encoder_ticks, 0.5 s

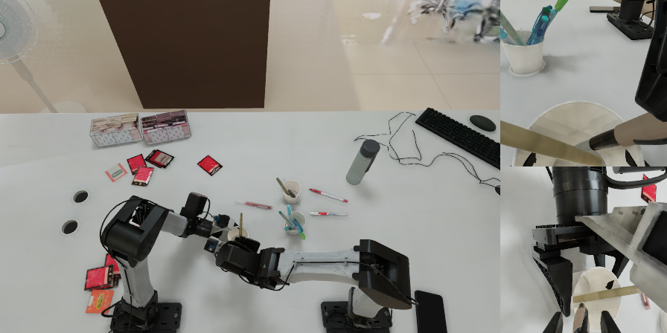R joints 76 94 57 -19 31 -7, 182 51 104, 62 34 -71, 78 -40 49, 32. L joints -23 110 39 12 70 57, 226 43 41, -20 -93 -30, -98 21 1, 63. Camera -128 7 976, 57 -1 -82, -1 -100 0
2911,3120,2696,1836,2405,1973,32,1787,3299,2486,2183,2841,2698,63

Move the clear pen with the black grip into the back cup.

2908,3125,2695,1849,2402,1967,32,1787,3299,2486,2183,2841,2698,61
